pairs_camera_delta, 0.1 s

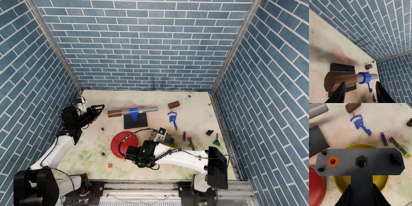R 28 225 744, 27 -5 96, 92 32 -24, 32. L -316 32 823, 48 -48 74, 56 -48 -68, 45. Camera 899, 2 -62 -78

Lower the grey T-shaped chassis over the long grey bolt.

R: position x=-1 y=+6 z=+6 rotation rx=-0.2 ry=+0.0 rz=+0.1 grip=-32 | L: rotation rx=+0.1 ry=-0.1 rz=-0.1 grip=+1
